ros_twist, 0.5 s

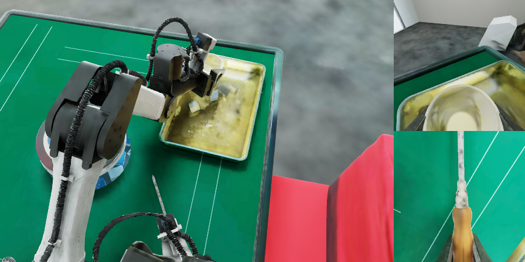R 82 32 56, 25 10 -96, 54 -84 5, 20. L 595 88 54, 83 -46 -32, -48 -88 0, 65. Camera -4 -3 720, 51 11 -85, 22 -98 1

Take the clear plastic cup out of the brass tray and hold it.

right_twist: {linear: {x: -0.002, y: 0.000, z: -0.040}, angular: {x: -0.01, y: 0.00, z: 0.00}}
right_gripper: {position: 0.000}
left_twist: {linear: {x: 0.000, y: -0.001, z: 0.000}, angular: {x: -0.02, y: 0.00, z: -0.01}}
left_gripper: {position: 0.050}
